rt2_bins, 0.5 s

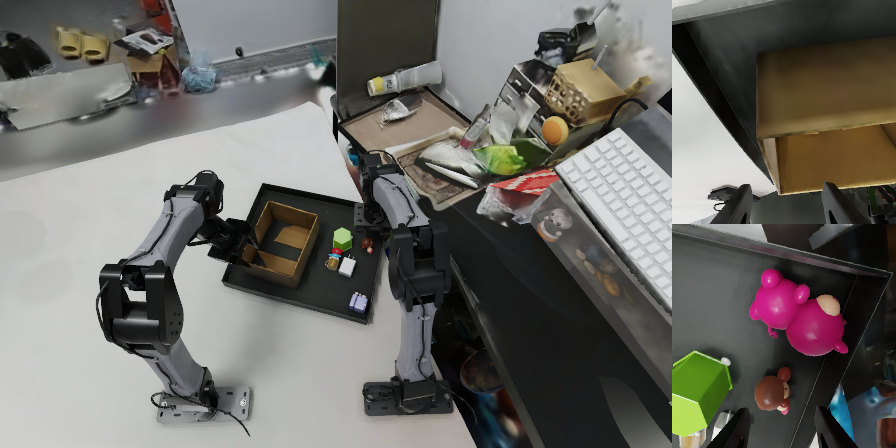R 410 -176 66, 3 -2 -100, -7 -100 1, 47. L 322 137 116, -5 -44 -90, 91 -39 14, 49. Camera -85 -50 945, 51 -3 -86, -3 -100 2

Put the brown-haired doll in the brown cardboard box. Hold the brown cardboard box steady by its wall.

0 128 128 128 128 128 129 127 128 128 127 128 128 129 121
